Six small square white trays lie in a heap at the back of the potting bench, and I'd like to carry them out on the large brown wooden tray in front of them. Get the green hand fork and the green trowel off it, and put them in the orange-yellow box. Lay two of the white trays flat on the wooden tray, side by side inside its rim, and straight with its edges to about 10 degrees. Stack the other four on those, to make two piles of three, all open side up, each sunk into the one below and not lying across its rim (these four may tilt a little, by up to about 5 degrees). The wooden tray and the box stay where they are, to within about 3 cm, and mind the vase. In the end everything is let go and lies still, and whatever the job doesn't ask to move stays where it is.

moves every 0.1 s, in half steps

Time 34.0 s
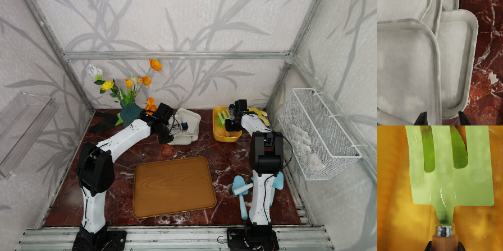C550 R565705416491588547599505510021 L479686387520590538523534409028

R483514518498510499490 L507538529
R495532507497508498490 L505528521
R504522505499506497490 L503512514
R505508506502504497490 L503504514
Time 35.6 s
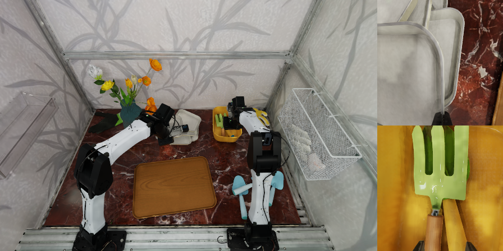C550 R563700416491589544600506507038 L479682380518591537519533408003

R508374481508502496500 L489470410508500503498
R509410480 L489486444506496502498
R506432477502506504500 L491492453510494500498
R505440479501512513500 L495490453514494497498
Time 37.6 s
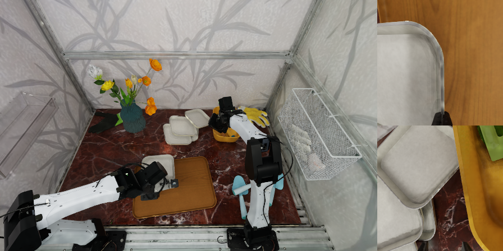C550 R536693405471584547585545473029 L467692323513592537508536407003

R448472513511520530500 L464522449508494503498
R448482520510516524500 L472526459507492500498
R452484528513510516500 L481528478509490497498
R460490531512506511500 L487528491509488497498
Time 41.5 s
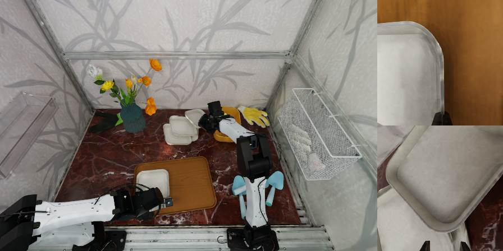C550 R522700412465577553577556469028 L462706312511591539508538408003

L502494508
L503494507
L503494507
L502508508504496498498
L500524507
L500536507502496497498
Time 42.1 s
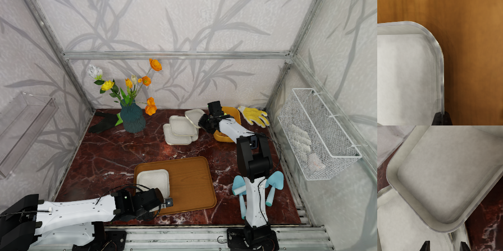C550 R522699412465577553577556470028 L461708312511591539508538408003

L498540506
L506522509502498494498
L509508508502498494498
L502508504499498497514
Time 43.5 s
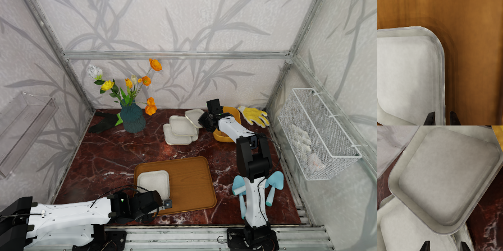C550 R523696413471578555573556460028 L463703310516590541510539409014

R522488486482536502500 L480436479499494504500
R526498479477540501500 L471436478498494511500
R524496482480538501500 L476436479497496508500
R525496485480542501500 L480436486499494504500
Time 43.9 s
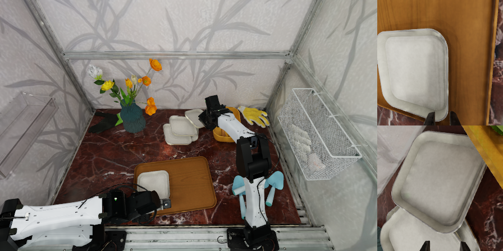C550 R525692413478581555564554446028 L462694307515590540510539408014

R527506482476548500500 L476448486499494504500
R528512483471554500500 L478468490500496507500
R530514481470556499500 L482478495
R535530485472546498500 L486486500
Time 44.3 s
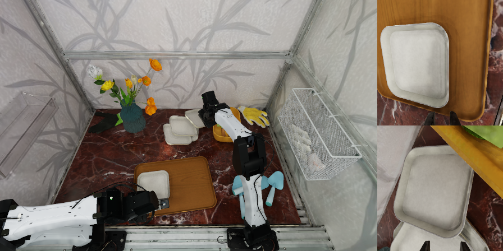C550 R525690414489584552550550430028 L460690306513591539509538408014

R536542486475536498500 L490488500
R538550487479528498500 L494486501
R530540489485520497500 L496486502
R523530491489514498500 L499486502
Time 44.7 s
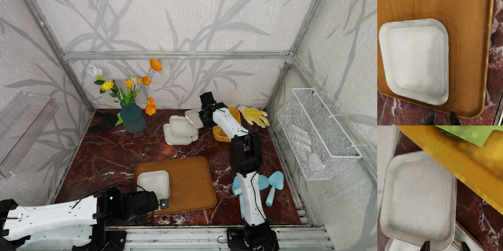C550 R526696413494588547543545422028 L459690306512591539509538408014

R522522496492510497500 L499486502
R520522499494508498500 L499486502
R520526499494508498500 L498486503
R519526501495508497500 L498486503
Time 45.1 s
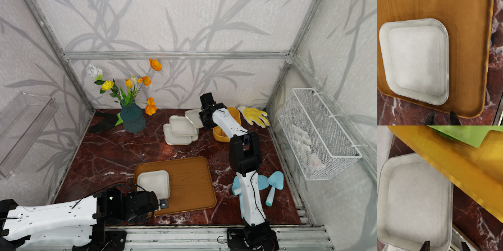C550 R527698413494589546542544421028 L459690306512591539509538408014

R518526502497506498500 L499486502
R516520501497506498500 L499488502
R516516498497506498500 L499488502
R517514497495506497500 L499488502
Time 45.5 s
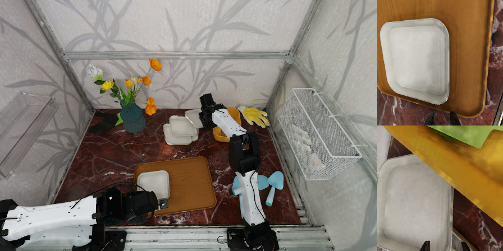C550 R527699414494588546542544421028 L459690306511591539509538408014

R518512495495506497500 L501488503
R518512495495506497500 L501488503
R518508495497506498500 L501490503
R516508494497506498500 L501490503
R518508495497506498500 L499490502
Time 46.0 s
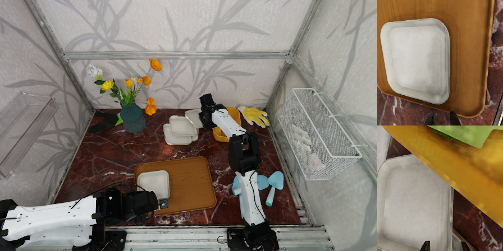C550 R527700415494588546542544421028 L459690306512591539510538408014

R518508495495506497500 L499490502
R519508494495506497500 L501490503
R519508494495506497500 L499490502
R517510492494506498500 L499490502
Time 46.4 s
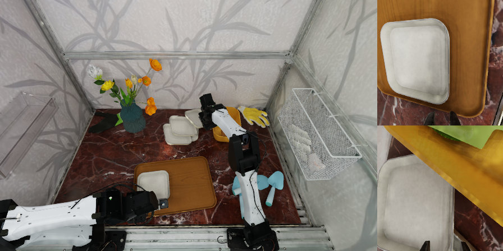C550 R527700415494588547542545421028 L459690306512591539510538408014

R518510491494506498500 L499490502
R518510491494506498500 L499490502
R518510491494506498500 L501490503
R517510492494506498500 L501490503
R517510492494506498500 L502494501
R516510491495506497500
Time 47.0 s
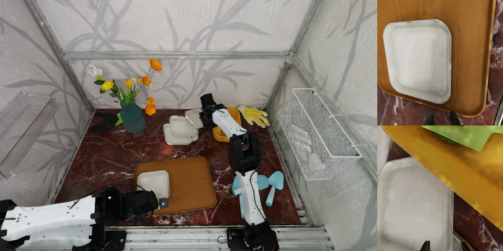C550 R527700415495588547541544420028 L459689306512591540510539408014

R511510491495504497500
R511510491495504497500
R511510491494504498500
R511508491494504498500
R511508491494504498500
R511510491494504498500
R510508492497504498500
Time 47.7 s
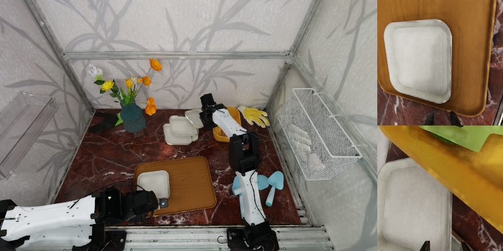C550 R528700415495588546541544420028 L459689306512591540510539409014

R510508492
R510522500497504498500
R509534508497504498500
R508550517497504498500
R509558523497506498500
R509550526498506499500
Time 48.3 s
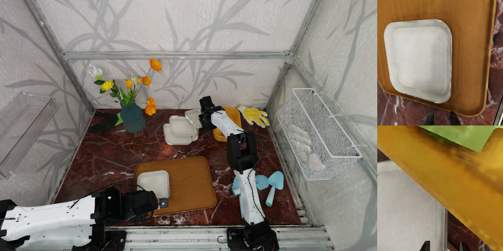C550 R527707417496590544541542419028 L459689306512591540510539409014

R511538527
R511516520
R511504512
R508498506
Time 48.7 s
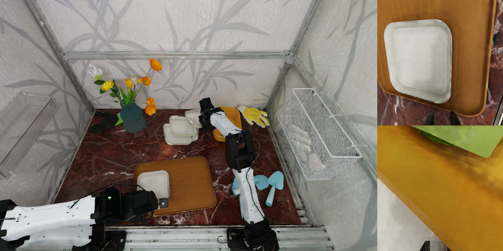C550 R527711419496589545541542419028 L459689306512591540510539409014

R509498504
R509500501501504498473
R509502501498504499473
R510502500498504499490
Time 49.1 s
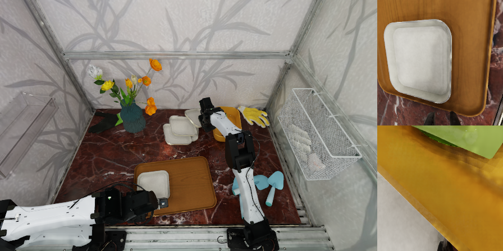C550 R527711420496589545541543419003 L459689306512591540510539409014

R510504500
R511500498
R510500500
R503476492 L482496519
R495452487 L465492537499502497500
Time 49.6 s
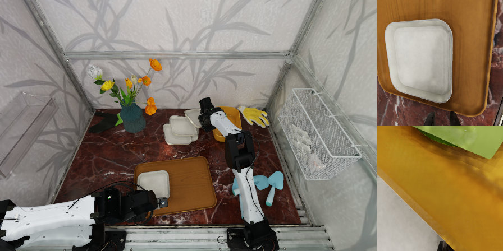C550 R527710420496589545541542419003 L458688307512591541512539409014

R486428478 L448490554
R485408473 L443494555497510498500
R479396464 L445504552493518500500
R484404467 L466512532492522502500
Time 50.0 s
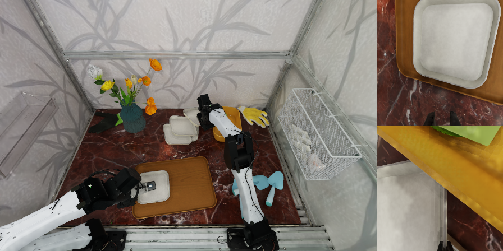C550 R525704417497590543541540418003 L447684319511590543520540411014

R498402457508496498498 L473510532493526500500
R513406446511490498498 L474508538494528498500
R521408437512484496498 L461502553495522494500
R513414460517484497498 L479500541497524493500
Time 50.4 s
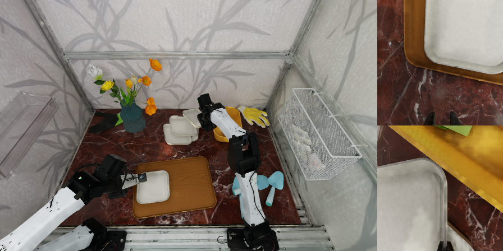C550 R526697408497591542545539420003 L437684326511591540520537409014

R517430461520478499498 L491494549500528490500
R525450452518472498498 L496488560500528490500
R533460433517468497498 L486486578501522488500
R524452458520472499498 L496486563503522488500
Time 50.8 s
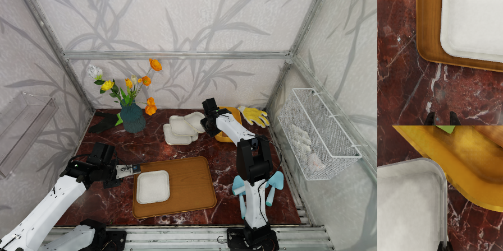C550 R531695399494590543555539426003 L432683335514592536517534407014

R521444461523472501498 L513488567503524488500
R520450456523468501498 L527486574503524485500
R524460436520464499498 L532486592503520485500
R517458454519470501498 L528492572503516485500
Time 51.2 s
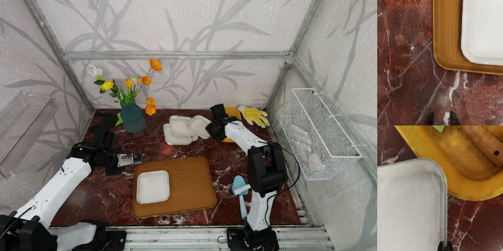C550 R536693390490588546565541436003 L433682346519592534512532406014

R509456458522470500498 L542494563503514485504
R503462453522468500498 L557494558503512485500
R505472436520464499498 L572496568502512487500
R503470449517470500498 L564500556500508486500
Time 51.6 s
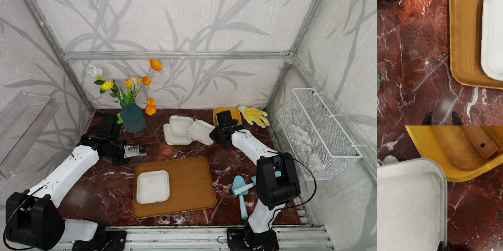C550 R539693381485586549574542447003 L439681356522591534508533406018

R497468452519468501498 L567502551500506486500
R491472450519466501498 L572502547500504486500
R490482433519464501498 L588502552500504486500
R491480446516470501498 L572504544499502487500
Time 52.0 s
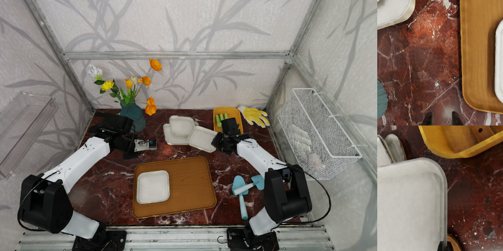C550 R540693373480584550581543460003 L449681363526591533506533406018

R484480448519470501498 L567506543498500489505
R476482447519468501498 L568506546498500489505
R472490430517464500498 L579508554498502489500
R473486443516470501498 L567510543497502491500
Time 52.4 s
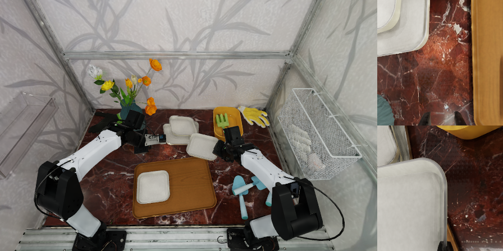C550 R540693364475583550586542473003 L460681369529590532506532405022

R466486443518468502498 L564512544496500492500
R463492441519466501498 L567510543496500492500
R457498427517464500498 L577512550496502492500
R463494444514470500498 L561518534495502494500
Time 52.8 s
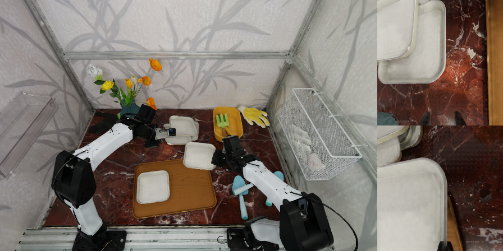C550 R536695355470581550590541488003 L470680377532589533506533406022

R466496450516470501498 L558522535493502495505
R471504451516470501498 L561524539492500494505
R468516440514466500498 L573522550493502493500
R472508452513472502498 L557526534492502494500
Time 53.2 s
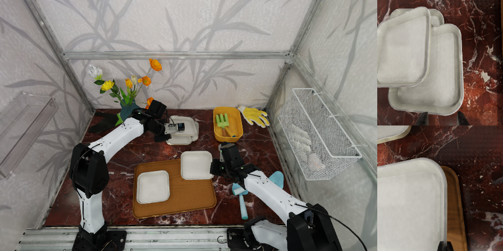C550 R533698348466580549592539501003 L480681385535588533507533406026

R476512464511480505498 L547534527491502496500
R479518474510486507498 L539532524491502499500
R482526473510490507498 L540530530492502497500
R484522477510492507498 L536534525492502497500
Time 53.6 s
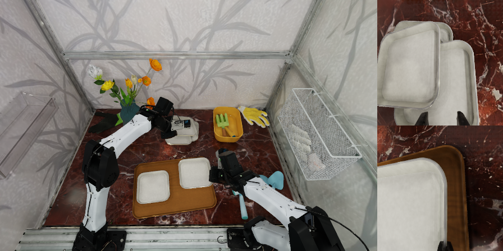C550 R532704343463580547592538507003 L486682390536587533507533406026

R486506488510496507498 L524536514491500499500
R488500497510498510498 L519534511491500499500
R490500500510498510498 L518530510493502500500
R492506497507500507498 L518530512493502500500
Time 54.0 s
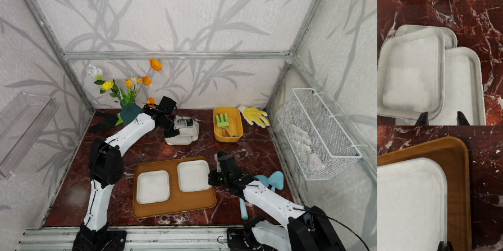C550 R531706341462579548592539509003 L489683393536588532507532406026

R493508495505500506498 L517532511493502500500
R492508497505500506498 L515536510493502500500
R493512495505500506498 L516536508493502500500
R495512494504500505498 L514534507493502500500
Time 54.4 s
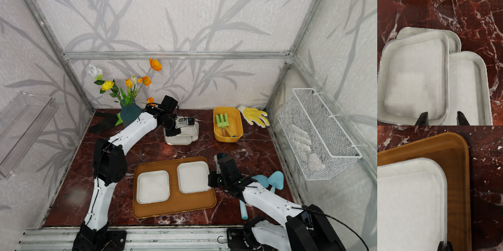C550 R530708341461579548592539510003 L491684395536588532507532405026

R495504497504500505498 L512530503493502500500
R494498498504500505498 L507530500493502500500
R496498499503500507498 L507530497493502500500
R497498498503500507498 L506528499493502500500
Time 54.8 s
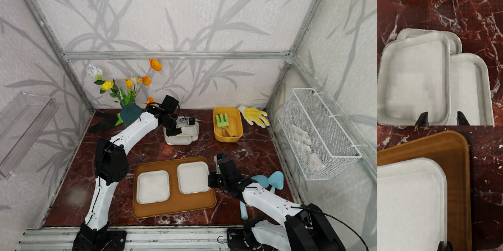C550 R530709341461578549592539511003 L491684395536588532507532405026

R497498498503500507498 L506528499493502500500
R498498496504500505498 L507528500494502498500
R498500496 L506530499494502498500
R498500496 L506530499494502498500
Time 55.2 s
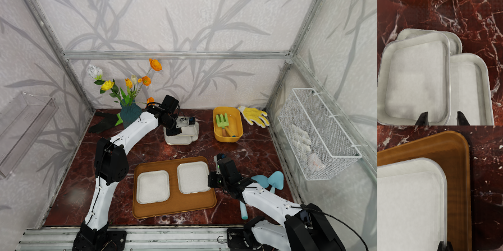C550 R530709341461578549591539511003 L491684395535588532507532405026

R498498496 L506530499493502500500
R496498495 L506530499493502500500
R496498495 L506530499494502498500
R498498496 L507530500
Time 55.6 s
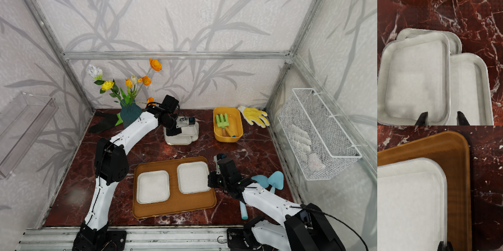C550 R530709341461578549591539511003 L491684395535588532507531405026

R498498496 L507530500
R496498495 L507530500
R496498495 L507530500
R496498495 L506530499
R496498495 L506528499
R498498496 L506524499
R497496498 L506518499
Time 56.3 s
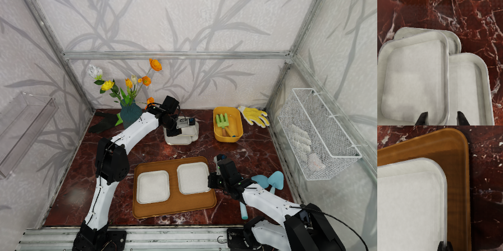C550 R530710341461578549591539511003 L491685396535588531507531405026

R496492499 L506516499
R496490502 L507516497
R497490501 L506516499
R496492499 L506514499
R497492501 L507514497
R497492501 L505514496
R497492501 L505514496
R497492501 L504514498
R497492501 L505514496
R497492501 L505516496
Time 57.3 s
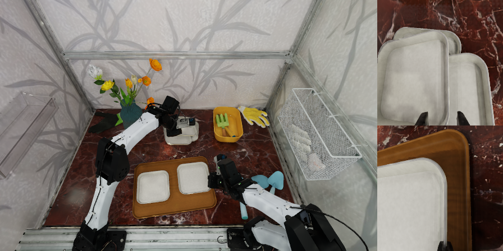C550 R530709341461577550591540511003 L491686396535588531507531405027

R498494499 L505516496
L505516496
L505514496
L505514496
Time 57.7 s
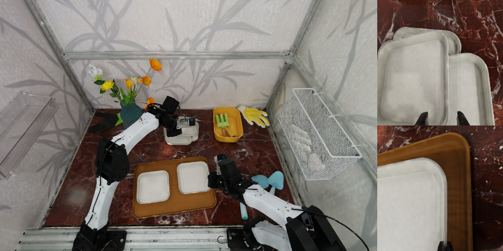C550 R530709341460577550591540511003 L491686396535588531507531405026

L504512498
L504512498
L504512498
L504512498
R498510499 L511528502499504497500
R497522498498500499498 L516546508503506495500
R496530495 L523562513506506495500
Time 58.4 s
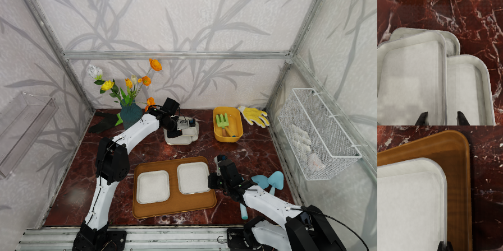C550 R530710340460577550591540511003 L492690396536588531507530405027

R495532497498500496498 L528564519510508492500
R498528499 L532550524510508492500
R498524503501502496498 L535538526509508494500
R499524504 L527518521508506496500
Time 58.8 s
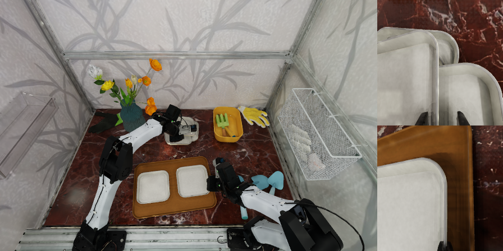C550 R529714339460577549591540511003 L495701398537587531506531405027

R501526503 L520502514506506495500
R503520502 L515486510508504496500
R502512504 L512482508508504496500
R501504506501502496514 L510484507505504496474
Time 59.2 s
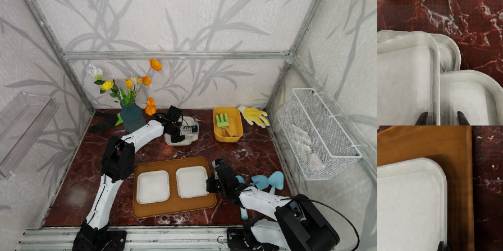C550 R529716339460577549591540511004 L496702399538587532506532405019

R502506504499502494512 L508484506504504498474
R505508503498502496510 L508486503504504498489
R506508502 L504494498
R506508502 L502494497
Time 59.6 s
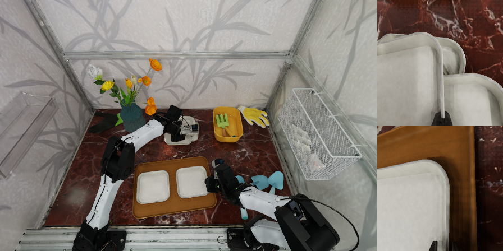C550 R528716339460577550591540512015 L496701400539586533506534406003

R506510502496502495500 L502496497
R516488491496502495500 L502472494
R524468480496502495500 L500448493
R526440498494500498500 L496406485
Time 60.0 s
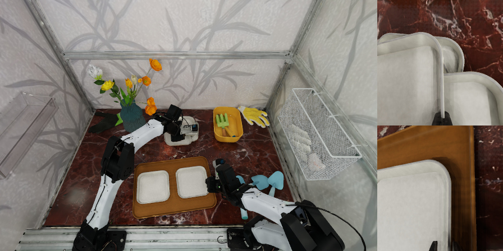C550 R529712339459575551590541512015 L496699399539586532506533406003

R523426523488496499500 L493366478
R513444548481492499500 L485372458501504498498
R498464552478486500500 L475386437499504497498
R491484549474482502500 L469400421498504496498
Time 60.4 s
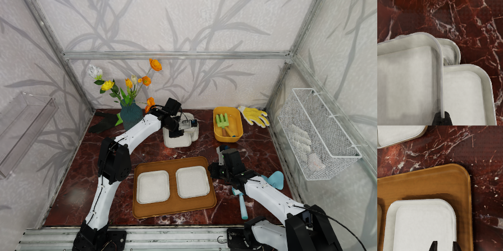C550 R531700349457575550589544510015 L494687395538588530505531405003

R490494532477484501500 L477416434501504496498
R489486541483486503500 L480430433502504494498
R487482547484484506500 L479444428500504493498
R486478563483486508500 L473452416498504492498
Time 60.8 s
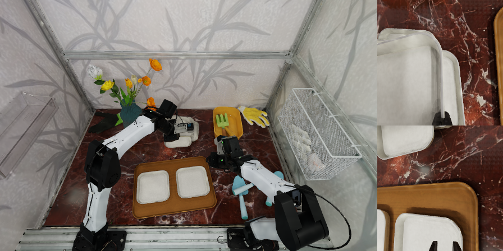C550 R529697359453577543587548511015 L489684383537590525504526403003

R491484549485488504500 L482444437505504489498
R487490547484486506500 L486438442508504488498
R488496550481486506500 L486438442509504487498
R488496567480486508500 L479446428506504487498
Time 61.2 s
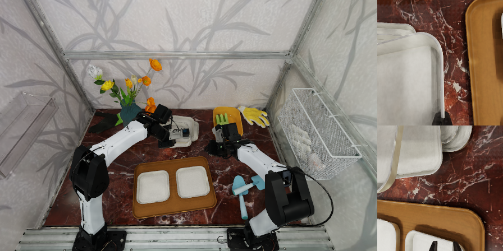C550 R527693371448576539585552512015 L484681372538590523503523403003

R491500549484488506500 L485450441505502489498
R489504548483488508507 L485450441506502487498
R488508550481486506507 L484456438505502489498
R487510569480486508500 L476466421502504489498
